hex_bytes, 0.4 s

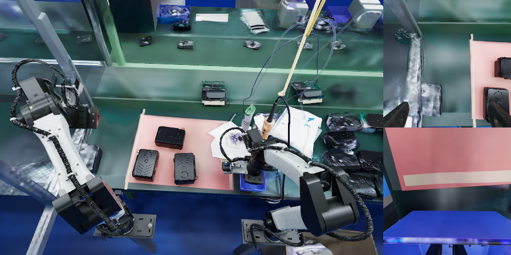R 224 868 343, -6 100 0, 12 1 99, 12. L -351 624 459, 4 80 60, 100 -1 -5, 94. Camera 891, 1 83 56, 100 -1 0

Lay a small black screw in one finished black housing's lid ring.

7F980086C800800800DF6800800800800800800000
